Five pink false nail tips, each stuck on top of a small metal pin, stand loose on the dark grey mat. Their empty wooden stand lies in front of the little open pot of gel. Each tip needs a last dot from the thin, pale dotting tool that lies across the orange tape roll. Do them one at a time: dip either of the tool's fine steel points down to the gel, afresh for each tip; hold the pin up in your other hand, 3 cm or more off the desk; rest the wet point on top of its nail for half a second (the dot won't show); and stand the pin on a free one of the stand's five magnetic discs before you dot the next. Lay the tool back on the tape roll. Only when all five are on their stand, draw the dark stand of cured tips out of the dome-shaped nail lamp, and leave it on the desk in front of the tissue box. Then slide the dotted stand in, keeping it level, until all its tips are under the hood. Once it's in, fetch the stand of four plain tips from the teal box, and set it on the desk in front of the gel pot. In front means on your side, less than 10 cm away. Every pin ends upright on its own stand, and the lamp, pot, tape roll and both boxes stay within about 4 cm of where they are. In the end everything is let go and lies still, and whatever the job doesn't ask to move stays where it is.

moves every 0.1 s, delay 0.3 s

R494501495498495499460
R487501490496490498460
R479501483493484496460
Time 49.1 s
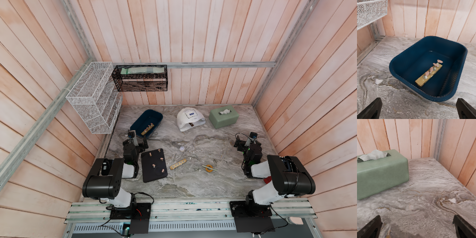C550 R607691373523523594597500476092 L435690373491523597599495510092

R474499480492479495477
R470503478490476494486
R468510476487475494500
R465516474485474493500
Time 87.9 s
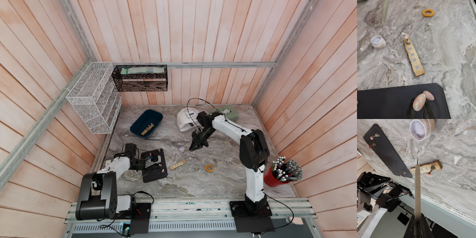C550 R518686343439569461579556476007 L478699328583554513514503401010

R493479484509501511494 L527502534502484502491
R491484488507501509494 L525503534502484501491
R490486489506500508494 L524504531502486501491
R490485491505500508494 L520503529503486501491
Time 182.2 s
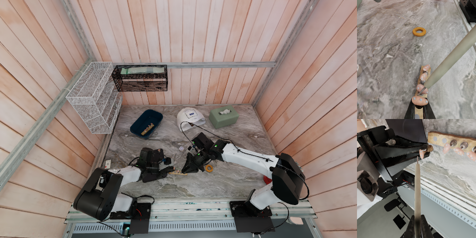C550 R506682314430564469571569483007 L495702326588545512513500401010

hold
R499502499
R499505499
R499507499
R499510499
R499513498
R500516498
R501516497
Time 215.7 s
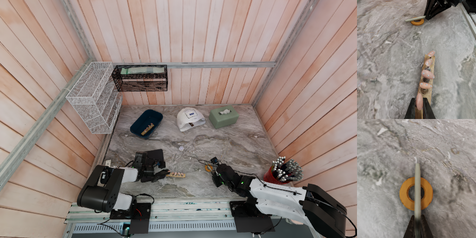C550 R551715326468577555586500551007 L487708323589545512513501401010

L499506496
L499506495
L498506495
L498507495
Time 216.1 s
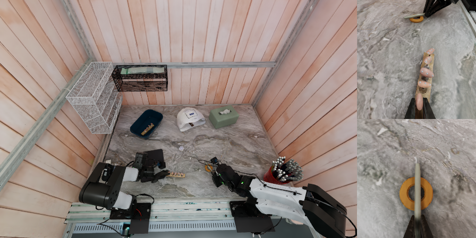C550 R551715326468577555586500551007 L487710323588545512513500401010

L498508495
L498506495
L498504496
L498503495
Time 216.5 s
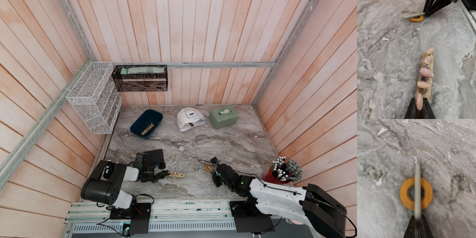C550 R551715326468577555586500551007 L487711323589545512513500401010

L498503495
L498503495
L498503496
L499502498
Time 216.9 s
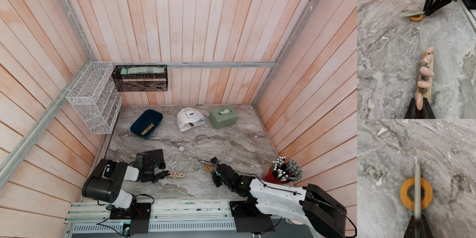C550 R551715326467577555586500551007 L487711323589545512513500401010

L499502498
L499502498
L499502498
L499502498
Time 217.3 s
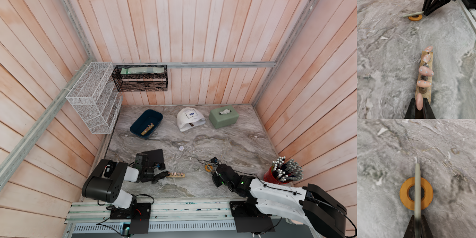C550 R551715326467577555586500551007 L487712322589544512513501401010

L499502499
L499502499
L499502499
L499502499
L499502499
L499502499
L499502499
L500502499
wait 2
R500500500500500500532 L500502499499499501529
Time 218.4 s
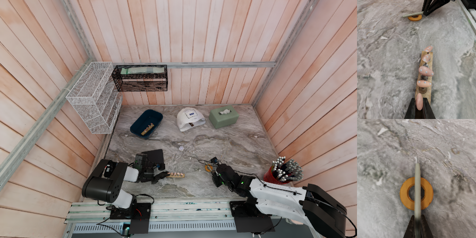C550 R551715326467577555586500551007 L487712322589544512513501401010

R500499500500500500532 L500502499499499501529
R500499501500500500523 L500501500499500501522
L502497503
R500498501 L502494505
R500499502 L502494505503500499500
R500497502 L493490504
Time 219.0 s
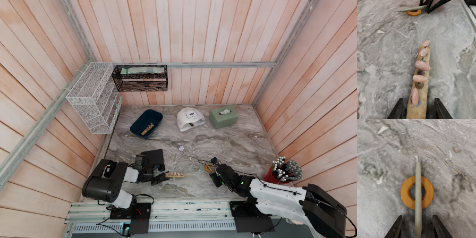C550 R551715325467577554586501551038 L486713321588546511514498401038

R500496502 L485486503503500499500
R500493501 L479477501503500498500
R500490501 L478471495502502498500
R500480502 L478467492499503498500
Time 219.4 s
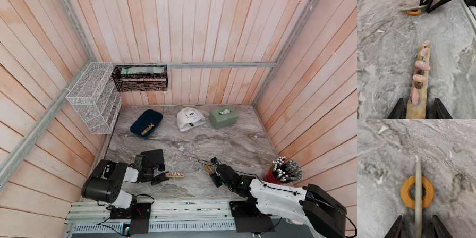C550 R551715325467578554586501551038 L485713321587547512515498401038

R500472504 L477465491497503499500
R498476517503500501500 L479470501493500502500
R498486529504500501500 L482475509491498505500
R499498534505499500500 L484482514491496508500
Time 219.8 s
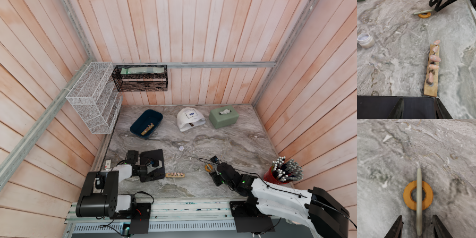C550 R550710326466576555586502551038 L477705326586549517519502402038

R491498539507497502500 L483488520490493510500
R484492545511496506500 L481493524489491511500
R480485550514495508500 L481494527488489512500
R479483553515496509500 L480494530488488512500
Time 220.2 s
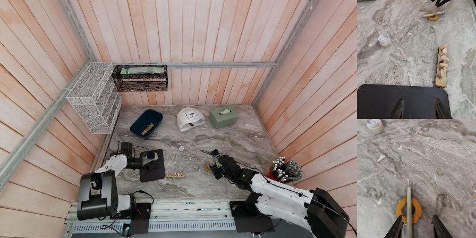C550 R551707335469576556588500548038 L470696333581555519522501402038

R480482554516496509500 L479494532488488513500
R481482553516496509500 L480495531488488513500
R482483553516496509500 L480496531489488513500
R482483552516496508500 L480497530489488513500
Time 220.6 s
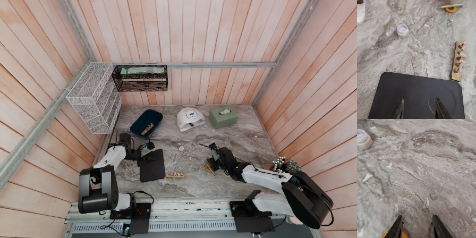C550 R549707347466571561588501548038 L465693342573565521531496405038

R483484551515496508500 L481497530489488513500
R483484551515497508500 L482498531489489513500
R485485551515497508500 L481499530490488513500
R486487549515497507500 L481500530490488513500
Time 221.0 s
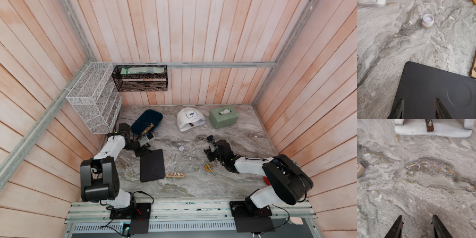C550 R545706363461563567587501549038 L459691353561576523542493410038

R487489548514497507500 L480502530490488514500
R487489548514497506500 L481503531490488514500
R487490546513498506500 L481504530490489514500
R485496544511498505500 L479505531489488514500
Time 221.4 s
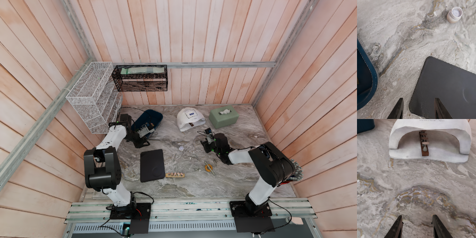C550 R541705378457553573586502550038 L453690364548585522553492416038

R483503541509498504500 L477506533489487515500
R485507534507498503500 L480507528490488514500
R489508525505499502500 L482508524490489513500
R492507517504499501500 L484507519490490512500
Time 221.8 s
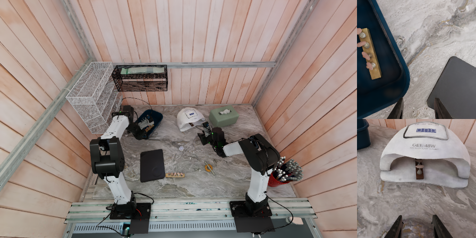C550 R537704393454544577586502551038 L447690377533592519563493422038

R494506513504499501500 L485506518491491511500
R495506511503499501500 L486506514492492509500
R496507507 L490506507493494507500
R497505504 L492505505494495506500
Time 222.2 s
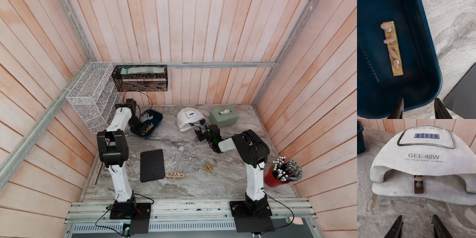C550 R533707401452541578586501552038 L441692388518597515572497430038

R498503502 L494505504495496505500
R499503501 L495504506495496505500
R500503502 L496505506496497505500
R500503502 L496505506496497504500
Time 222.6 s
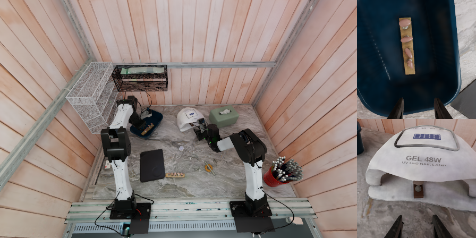C550 R532708403452540578586501552038 L438692391512599511575499434038

R499503501 L496505505496497504500
L496505504496497504500
L497505501497498503500
L499504499497499502500
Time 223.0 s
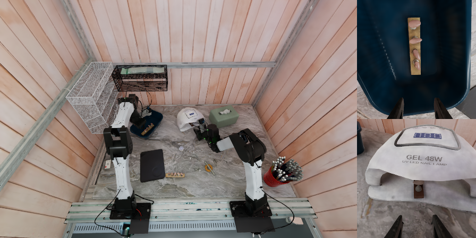C550 R532708403452540578585501552038 L437692394508599511577500436038

L500504498
L501504500
L501504500
L501504500
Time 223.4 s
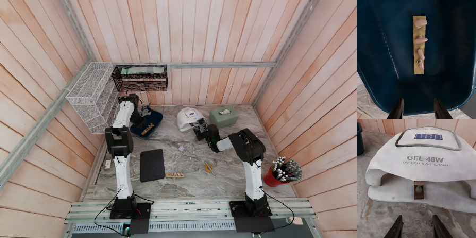C550 R532708403451538578585501553038 L436693395506599509578501438038

L501504500
L500502501
hold
hold
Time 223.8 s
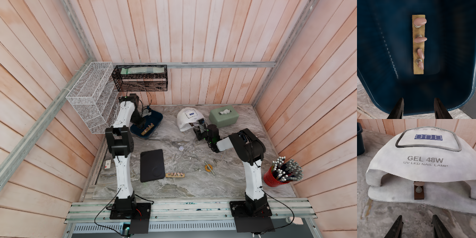C550 R532708403451538578585501553038 L436693395505600508578501438038

hold
hold
R497503507
R493506514500499499500
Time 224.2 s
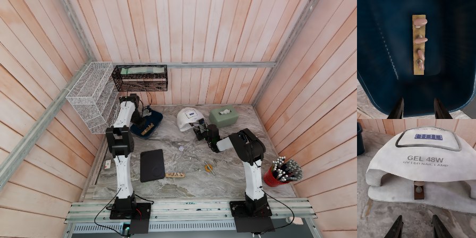C550 R532708403451538578585501553038 L436694395505600508578501438038

R490507519
R490507518
R492507513498498499500
R493507510498498499500
R495506507498498499500
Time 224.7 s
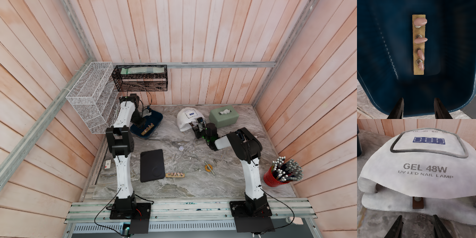C550 R529709409451537579585500553038 L436694395505600508578501438038

R496507506
R496506506
R496504506
R496504506
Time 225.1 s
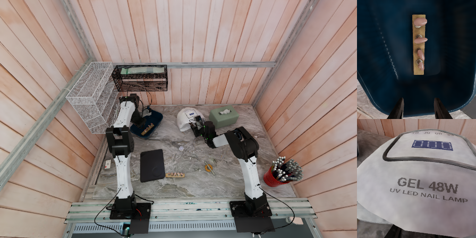C550 R527710412450537578584500554038 L436694395505600508578501438038

R497504504
R498504502
R499504500
R499504499
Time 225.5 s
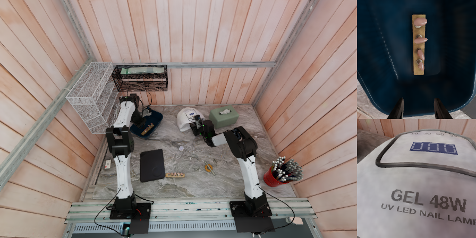C550 R526710415449537578584500554038 L436694395505600508578501438038

R499503499
R499503500
R500502500
hold
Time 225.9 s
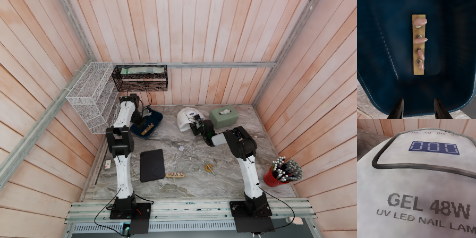C550 R526711415450538578584500554038 L436694395505600508578501438038

hold
hold
hold
hold
